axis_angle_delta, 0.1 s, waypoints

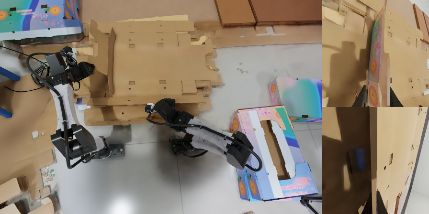R 226 -113 129, 80 5 -59, 60 -4 80, 3. L 368 247 261, 69 -37 -62, 2 -85 53, 26. Camera -151 -29 1017, 36 -6 -93, -8 -100 3

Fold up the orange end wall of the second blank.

right position: -0.1 -0.1 -0.2; rotation: -0.77 0.50 0.40 0.7; gripper: 0.0
left position: -4.0 0.3 3.0; rotation: 0.15 -0.88 0.46 12.5; gripper: 3.4
